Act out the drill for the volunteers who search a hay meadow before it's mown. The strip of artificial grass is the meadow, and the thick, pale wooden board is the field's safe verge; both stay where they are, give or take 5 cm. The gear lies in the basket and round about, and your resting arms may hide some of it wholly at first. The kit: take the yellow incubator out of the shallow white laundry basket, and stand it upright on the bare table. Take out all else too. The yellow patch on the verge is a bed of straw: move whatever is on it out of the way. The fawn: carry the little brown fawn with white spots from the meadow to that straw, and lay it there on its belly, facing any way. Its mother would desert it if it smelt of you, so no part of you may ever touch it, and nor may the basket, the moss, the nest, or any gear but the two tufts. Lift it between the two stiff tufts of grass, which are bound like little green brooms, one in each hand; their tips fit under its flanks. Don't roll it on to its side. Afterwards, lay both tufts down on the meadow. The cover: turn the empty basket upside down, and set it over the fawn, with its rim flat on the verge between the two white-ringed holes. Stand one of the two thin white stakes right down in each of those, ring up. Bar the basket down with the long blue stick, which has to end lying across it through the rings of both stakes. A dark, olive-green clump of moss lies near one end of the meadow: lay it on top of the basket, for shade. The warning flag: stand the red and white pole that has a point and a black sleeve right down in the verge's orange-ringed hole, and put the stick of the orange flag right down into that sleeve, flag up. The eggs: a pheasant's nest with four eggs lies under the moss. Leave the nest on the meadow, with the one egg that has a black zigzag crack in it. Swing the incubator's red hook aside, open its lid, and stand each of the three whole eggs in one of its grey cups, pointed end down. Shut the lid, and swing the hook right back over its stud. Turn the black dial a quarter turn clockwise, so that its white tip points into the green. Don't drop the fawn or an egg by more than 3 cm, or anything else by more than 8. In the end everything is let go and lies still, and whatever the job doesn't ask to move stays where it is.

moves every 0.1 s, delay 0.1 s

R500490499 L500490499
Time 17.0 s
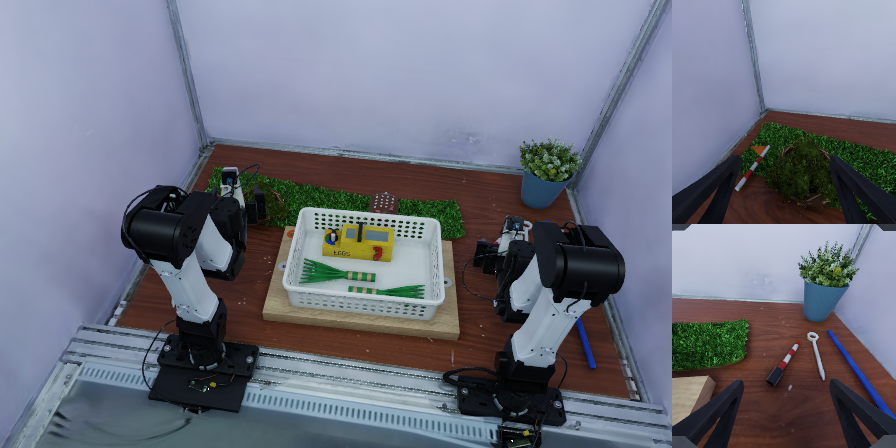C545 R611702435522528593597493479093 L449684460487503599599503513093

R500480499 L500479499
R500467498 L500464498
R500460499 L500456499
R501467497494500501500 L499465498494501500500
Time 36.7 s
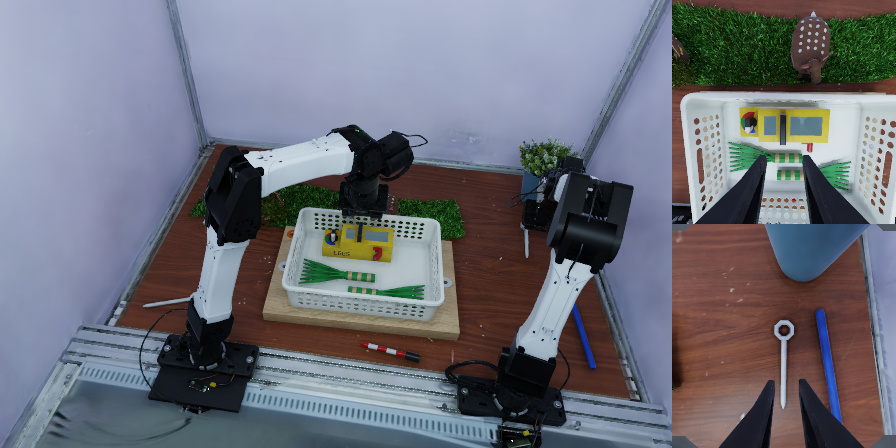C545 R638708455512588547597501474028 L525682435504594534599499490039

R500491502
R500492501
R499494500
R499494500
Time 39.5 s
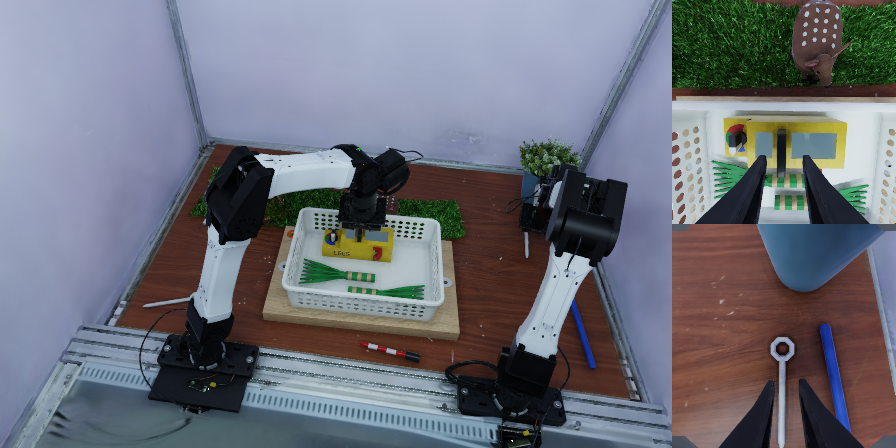C545 R639715461513585551597500474028 L526695438505593535599499489039

R496528496496500502500 L498516501
R495526495496500502500 L498514500
R495523495496500502500 L498511499
R495520495496500502500 L497509499
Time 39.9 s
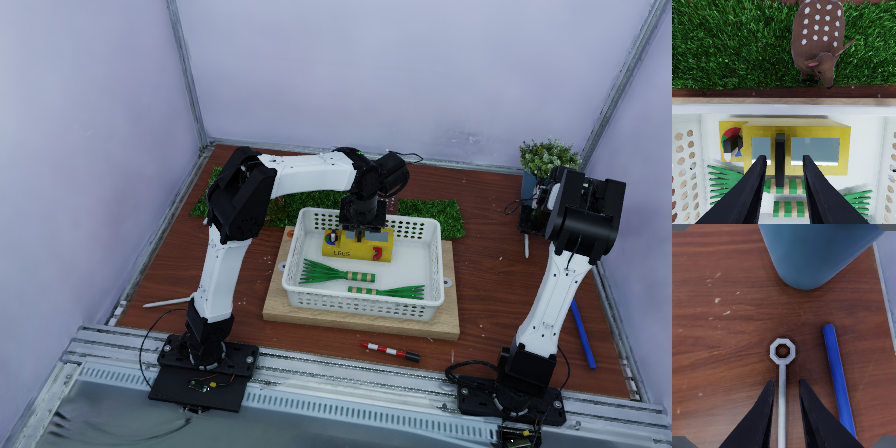C545 R640717461513585551597500474028 L526697438505593535599499489039

R495520494496501502500 L497509498
R495520494496500502500 L496509498498501502500
R496518494497501502500 L496508498498501502500
R498512496 L497507498
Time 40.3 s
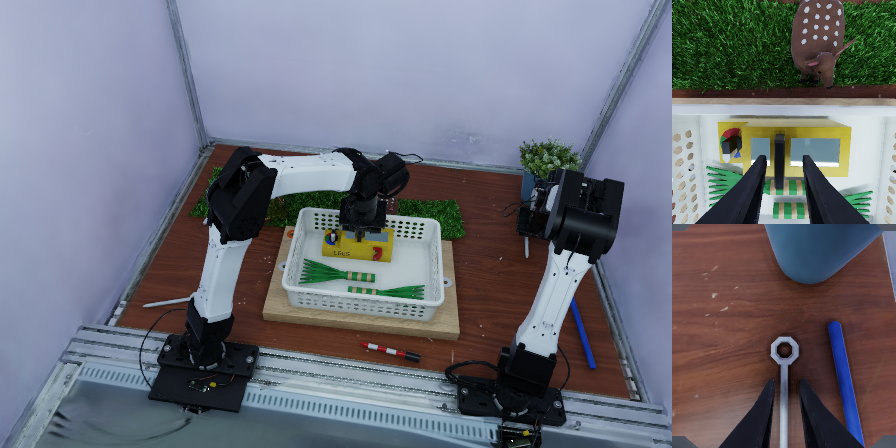C545 R638721460512587548597501475028 L525698438504594535599500489039

R500504499 L499505499
R499504498 L500503499
R499504498
R499504498
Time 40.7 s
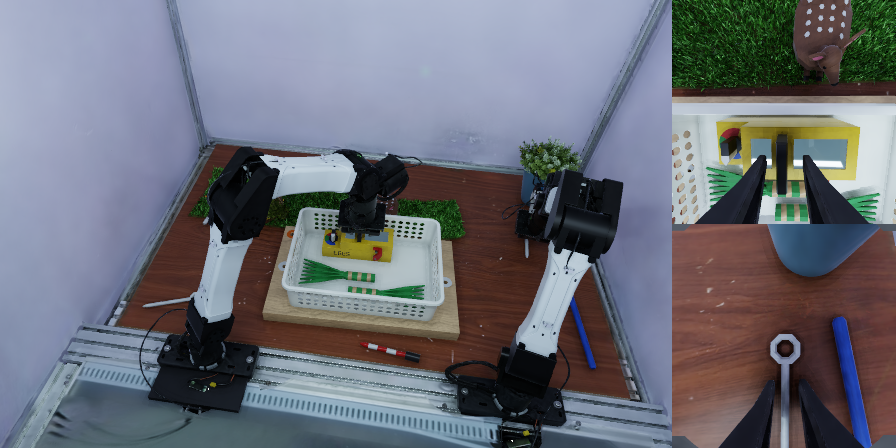C545 R639721460512586549597501474028 L525699438504594534599500488039

R499504497
R499504497
R499504497
R499504497
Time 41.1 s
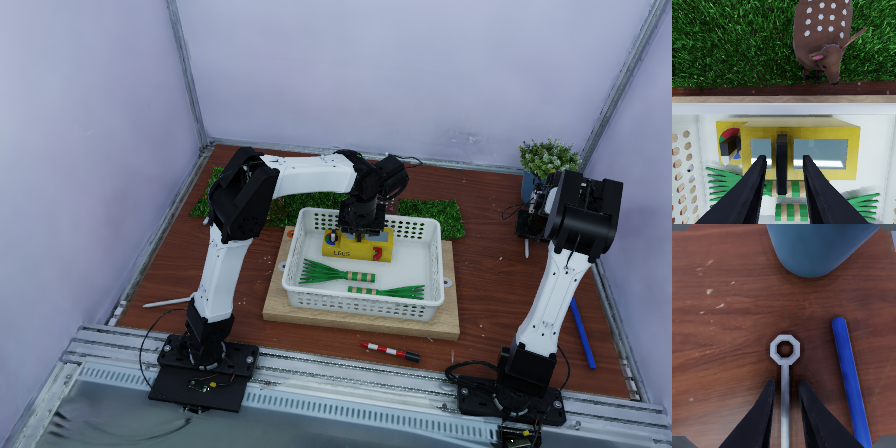C545 R639721460512586549596502474028 L525699438504594534599500488039

R499503497
R499503497
R499505497 L500500500500500500460
R499506497 L500500500500500500460
R499505497498500500472 L500500500500500500483
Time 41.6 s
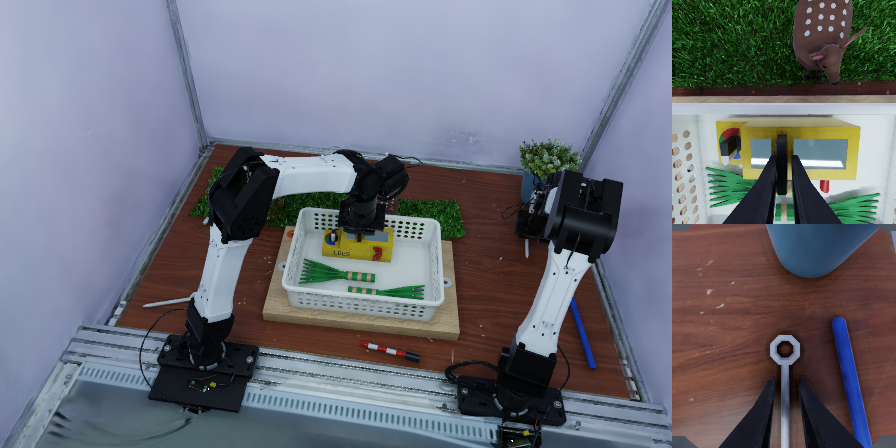C545 R639721460512586550596502474028 L525699438503594534599501488010

R499505497498500500472 L501500500500500499491
R501506496497500500490 L501500500500500499491
R502506495497500500494 L500500500500500499491
R502505495497500500494
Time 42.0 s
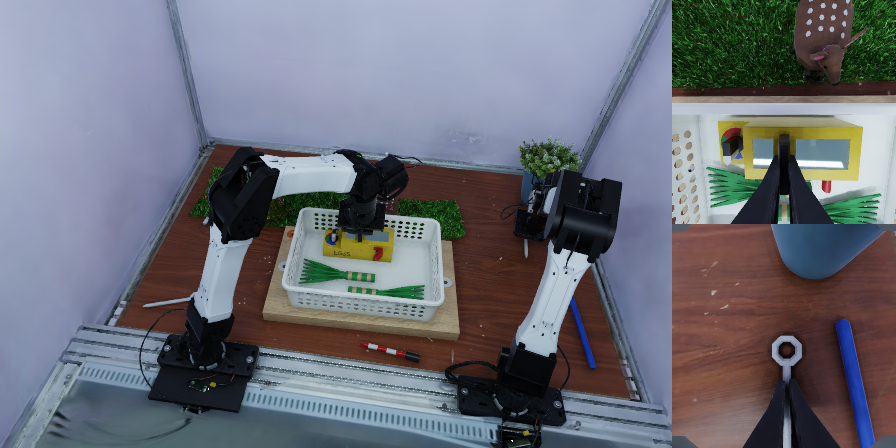C545 R638721461512586550597502474008 L525699438503594534599501488010

R502505495497500500494
R502505495
R502506495
R502506495 L500488500
R502505495 L500477500
R501495496 L500460500
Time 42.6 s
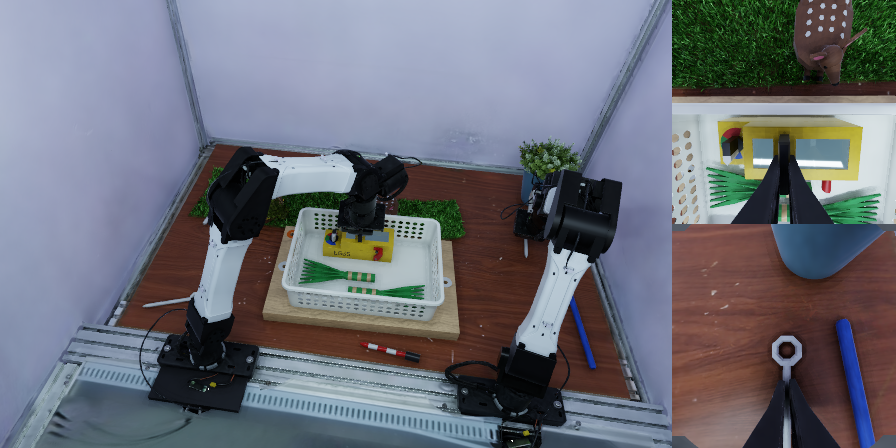C545 R638721461512586550597502474008 L525699438504594533599500488010

R501484496 L500445500
R500472496497497500494 L487436504503498499491
R500460497497494499494 L472435505503495499491
R495462498496482498494 L446441503502491501491
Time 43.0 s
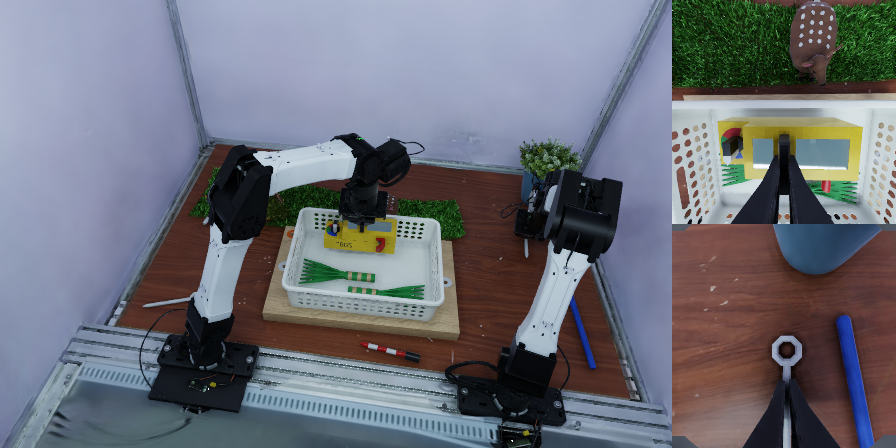C545 R637721459510589545597502475008 L524688438504595530599499489010

R491464500495471497494 L429438501502489501491
R489467502497462498494 L421436500504487499491
R488472503498456499494 L418442498505487499491
R486481501499453500494 L415457495504486501491
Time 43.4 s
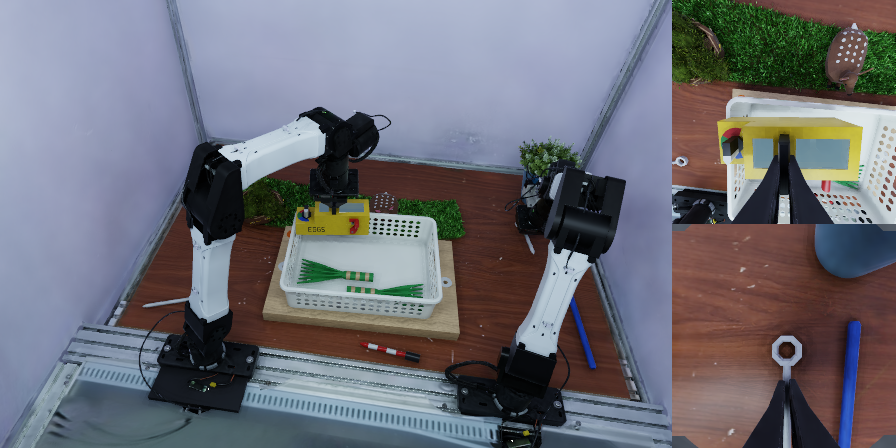C545 R634715458499592539600499504008 L503675440501596529600498504010

R483488498499452502494 L413469494502485503491
R480489497500451503494 L416480495502483502491
R481486498503450505494 L419485495503482501491
R481483499506450506494 L420489496504482501491
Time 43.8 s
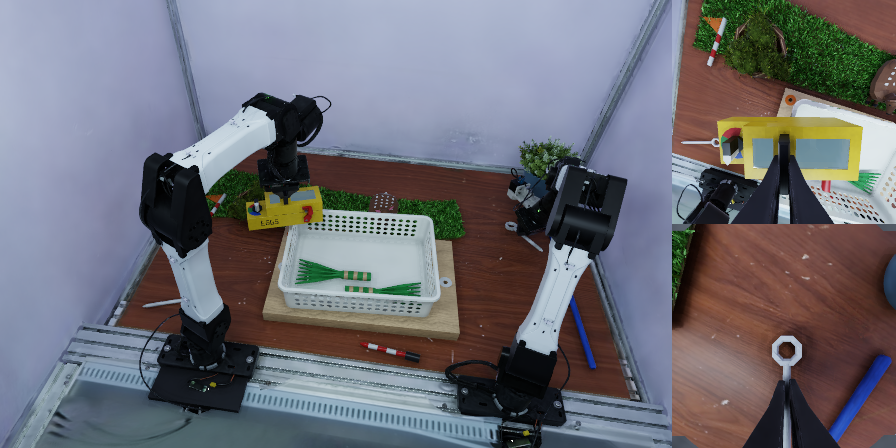C545 R630716458481594529588503546008 L475672439493596526597501525010

R481483498508451507494 L422490497505482501491
R480483495509451509494 L425497499506482502491
R479483494510452511494 L428503500508482502491
R481487495511458511494 L440519501509482502491
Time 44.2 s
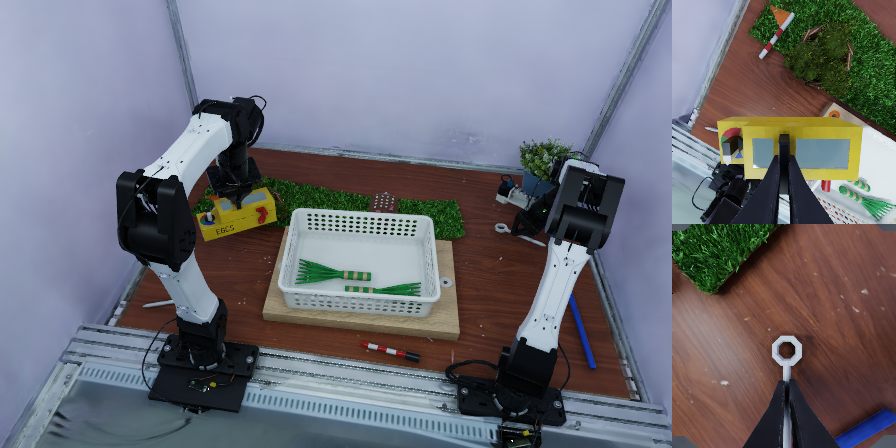C545 R626717458464591519558505581008 L448676437486597521587503548010

R483492494510465511494 L449530504510483503491
R487499494508476509494 L464537507510485503491
R492503498507486506494 L473537513512487504491
R496501500506493505494 L483526518513492504491
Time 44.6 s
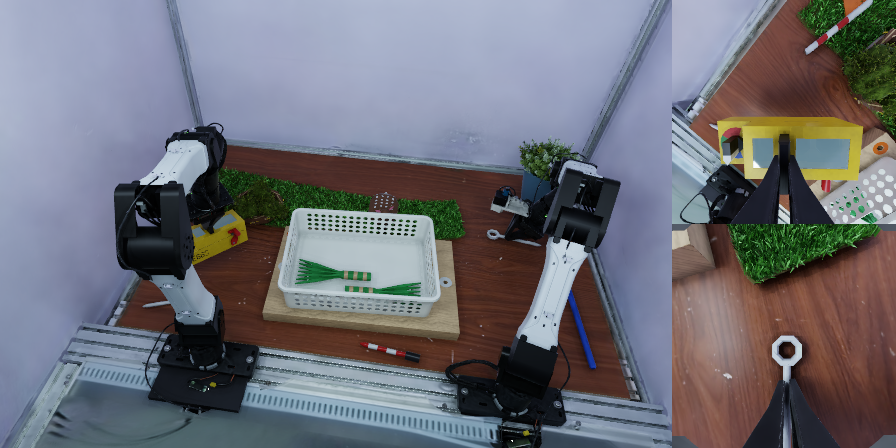C545 R622721455454588512534505594008 L435694432482597514578505563010

R498499502506497504494 L489516521514494505491
R499501502504498503494 L492508523514496505491
R499504501503498502494 L493508521512497505491
R500503501 L492505518510497505491
